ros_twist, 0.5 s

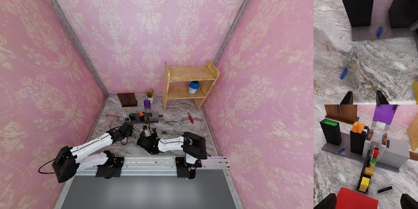R 215 18 123, 87 19 -45, 29 -95 15, 84. L 234 188 92, 57 -1 -82, -1 -100 0, 32. Camera -111 -54 898, 62 0 -79, 0 -100 0

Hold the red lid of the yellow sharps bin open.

right_twist: {linear: {x: 0.088, y: 0.003, z: 0.028}, angular: {x: -0.26, y: 0.23, z: 0.62}}
right_gripper: {position: 0.075}
left_twist: {linear: {x: 0.000, y: 0.000, z: 0.000}, angular: {x: 0.00, y: 0.00, z: 0.00}}
left_gripper: {position: 0.032}
